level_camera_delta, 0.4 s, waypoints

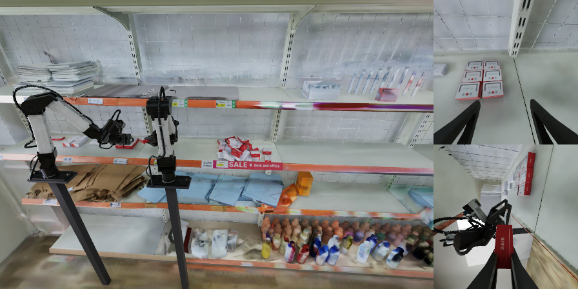R -418 549 1035, -96 19 19, 20 98 0, 18. L -566 580 1095, 18 52 84, 98 -8 -17, 78. Camera 666, 0 49 87, 100 0 0

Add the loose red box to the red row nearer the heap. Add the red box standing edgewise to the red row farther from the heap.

R500500500500500500482 L551449421502555496501
